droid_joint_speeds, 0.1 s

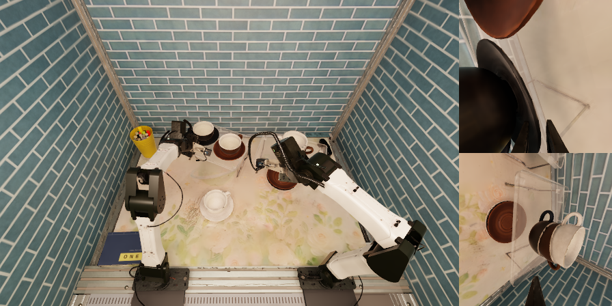R joints 39 82 87 -61 32 -53, 326 -159 290, 71 -11 -70, 69 -10 72, 0. L joints -6 118 95 -22 14 106, 552 211 150, 66 -31 -69, -61 33 -73, 18. Camera -132 57 892, 65 -1 -76, -1 -100 0

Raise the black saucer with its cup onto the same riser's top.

[0.00, 0.00, 0.00, 0.00, 0.00, 0.00, 1.00, 0.05, -0.27, -0.10, -0.11, 0.06, 0.04, 0.81]
